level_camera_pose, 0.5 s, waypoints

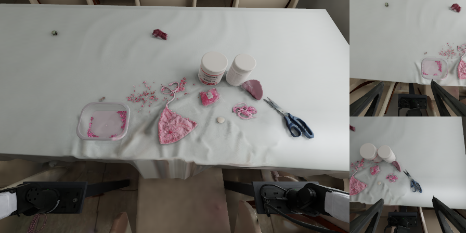R 423 237 197, -1 87 49, 100 2 -1, 92. L -469 238 193, -2 88 48, 100 1 2, 92. Camera 554, -1 93 37, 100 1 0
R606559299499587549600502499092 L383559298498588548600501502092

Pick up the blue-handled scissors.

R608571298492584554600504509092
